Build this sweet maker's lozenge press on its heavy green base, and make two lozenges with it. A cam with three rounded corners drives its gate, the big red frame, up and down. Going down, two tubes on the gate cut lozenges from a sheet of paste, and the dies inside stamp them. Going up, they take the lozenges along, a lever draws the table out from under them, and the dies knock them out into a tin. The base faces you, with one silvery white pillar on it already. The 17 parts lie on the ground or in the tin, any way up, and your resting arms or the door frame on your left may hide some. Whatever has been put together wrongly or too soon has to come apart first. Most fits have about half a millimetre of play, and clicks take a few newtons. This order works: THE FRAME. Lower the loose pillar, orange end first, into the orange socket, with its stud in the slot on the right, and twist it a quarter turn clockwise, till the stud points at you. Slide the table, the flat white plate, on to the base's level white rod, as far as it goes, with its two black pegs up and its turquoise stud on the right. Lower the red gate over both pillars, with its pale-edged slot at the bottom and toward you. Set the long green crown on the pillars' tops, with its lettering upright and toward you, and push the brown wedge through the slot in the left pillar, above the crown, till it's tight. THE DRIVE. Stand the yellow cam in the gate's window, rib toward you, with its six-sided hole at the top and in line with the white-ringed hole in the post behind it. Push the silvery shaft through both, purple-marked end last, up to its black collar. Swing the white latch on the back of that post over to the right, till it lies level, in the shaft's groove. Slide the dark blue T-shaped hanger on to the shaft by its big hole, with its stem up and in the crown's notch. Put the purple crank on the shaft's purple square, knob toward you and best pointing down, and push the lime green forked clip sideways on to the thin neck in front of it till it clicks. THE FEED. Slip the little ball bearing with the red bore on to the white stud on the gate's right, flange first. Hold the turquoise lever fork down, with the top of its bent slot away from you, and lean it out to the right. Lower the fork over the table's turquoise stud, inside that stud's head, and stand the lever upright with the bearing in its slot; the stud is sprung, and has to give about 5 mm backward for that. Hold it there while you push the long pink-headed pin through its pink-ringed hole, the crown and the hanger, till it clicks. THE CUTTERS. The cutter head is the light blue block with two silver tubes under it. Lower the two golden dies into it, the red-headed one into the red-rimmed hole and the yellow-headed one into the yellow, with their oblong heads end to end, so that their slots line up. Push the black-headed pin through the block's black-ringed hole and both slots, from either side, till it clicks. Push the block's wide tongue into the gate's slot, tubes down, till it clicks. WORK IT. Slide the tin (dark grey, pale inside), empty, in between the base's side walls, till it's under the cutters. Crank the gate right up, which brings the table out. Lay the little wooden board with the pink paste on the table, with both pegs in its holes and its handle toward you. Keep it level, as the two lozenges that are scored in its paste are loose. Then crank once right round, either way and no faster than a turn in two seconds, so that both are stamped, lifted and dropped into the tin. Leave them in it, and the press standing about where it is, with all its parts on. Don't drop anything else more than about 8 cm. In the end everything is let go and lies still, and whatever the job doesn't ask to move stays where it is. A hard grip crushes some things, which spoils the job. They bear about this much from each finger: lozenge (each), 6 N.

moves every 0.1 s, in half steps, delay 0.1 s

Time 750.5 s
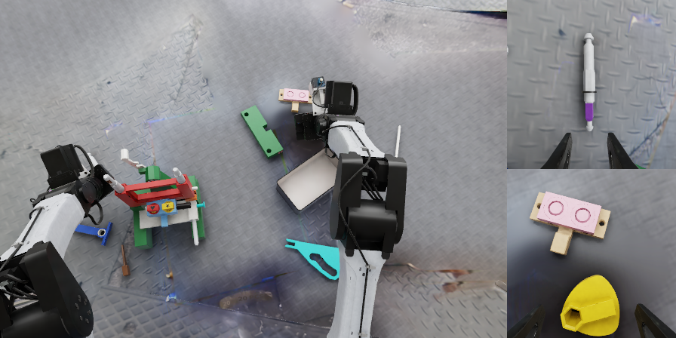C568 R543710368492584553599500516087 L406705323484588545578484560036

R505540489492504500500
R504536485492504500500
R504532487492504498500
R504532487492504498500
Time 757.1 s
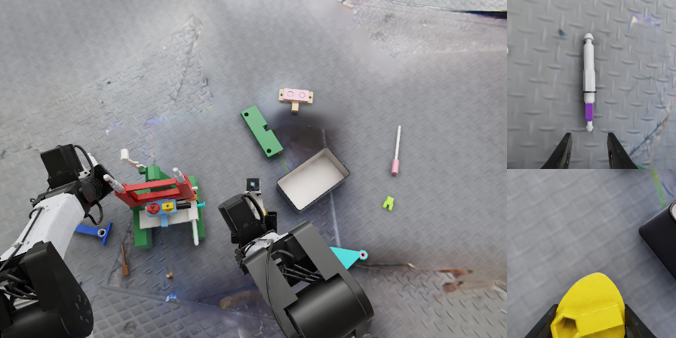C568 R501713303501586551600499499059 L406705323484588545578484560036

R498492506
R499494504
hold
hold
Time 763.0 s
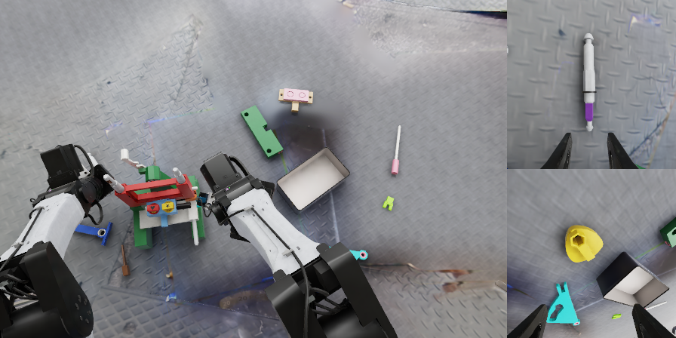C568 R505690301521596520520475595082 L406704323484588545578484560036

R496520493466446486500
R493526496466444488500
R490530497471454492500
R491530493474464495500
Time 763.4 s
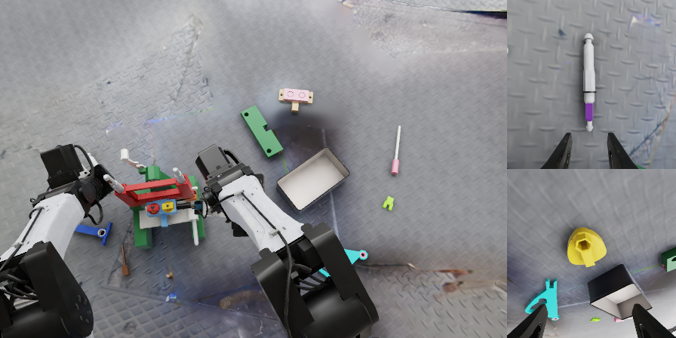C568 R503694304525596514493487599082 L406704323484588545578484560036

R493526490478472496500
R493522490482478499500
R495520490484482499500
R495518490485484500500
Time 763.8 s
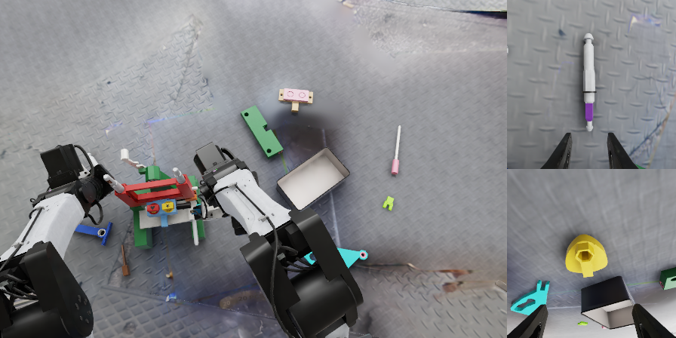C568 R502697305526596512484492598082 L406704323484588545578484560036

R492520491485486500500
R490520491487486501500
R492516491487488501500
R493510488489490503500
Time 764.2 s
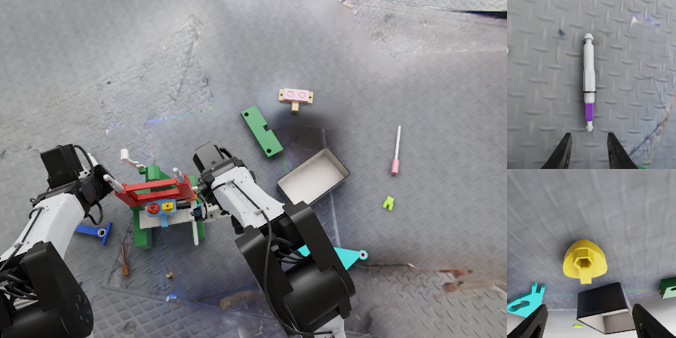C568 R502700305527596510479495598082 L406704323484588545578484560036

R493506488491492504500
R496504486491494504500
R496504486491494504500
R496504486491494504500
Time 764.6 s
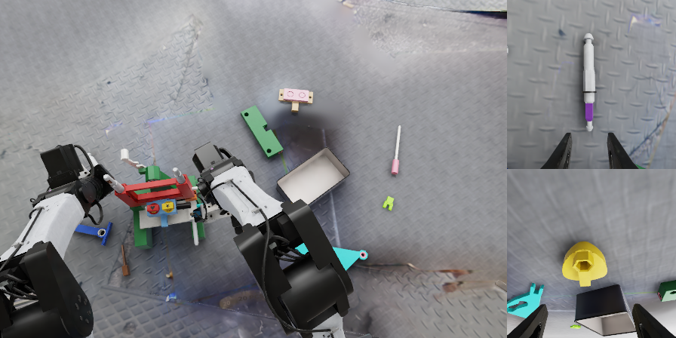C568 R501700306526596510477496597082 L406704323484588545578484560036

R498504487491496502500
R499502489494498500500
R500502492
R502500494
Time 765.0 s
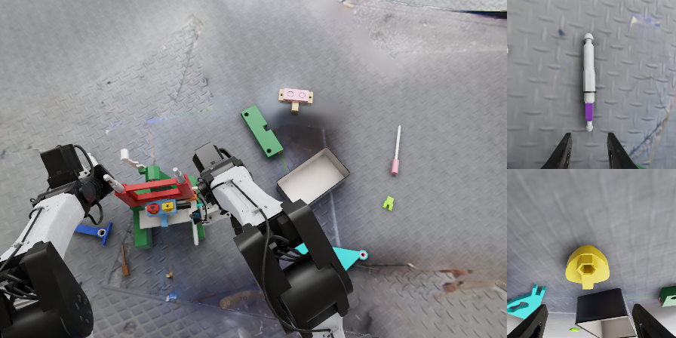C568 R501701305525597508476498597082 L406704323484588545578484560036

hold
hold
hold
hold
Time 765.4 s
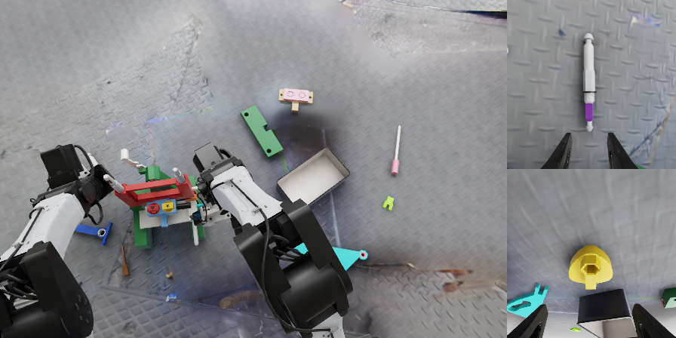C568 R501701304525597507475500597082 L406704323484588545578484560036

hold
R500500500500500500460
R500500500500500500460
R499500502500500500471
